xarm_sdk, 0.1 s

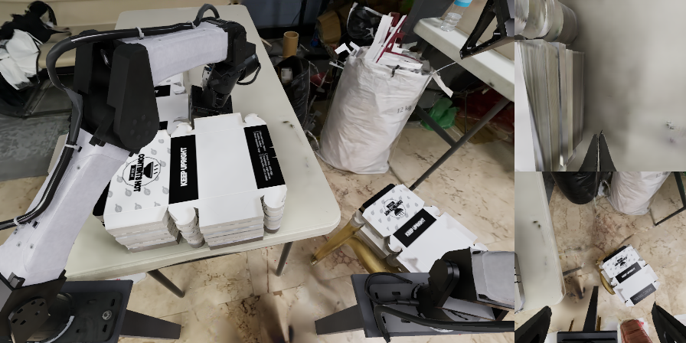R 274 -360 305, 45 -1 -89, -1 -100 0, 92. L 446 119 26, 16 44 -88, 19 -89 -41, 0. Camera -44 -9 460, 59 -3 -81, -3 -100 2
right.set_servo_cartesian([273.8, -359.9, 304.6, 179.7, -27.0, -0.7])
right.set_gripper_position(850)
left.set_servo_cartesian([446.1, 119.1, 26.0, -155.2, -13.0, 6.3])
left.set_gripper_position(0)

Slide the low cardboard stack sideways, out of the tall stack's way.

left.set_servo_cartesian([455.7, 125.7, 16.9, -153.0, -15.9, 8.3])
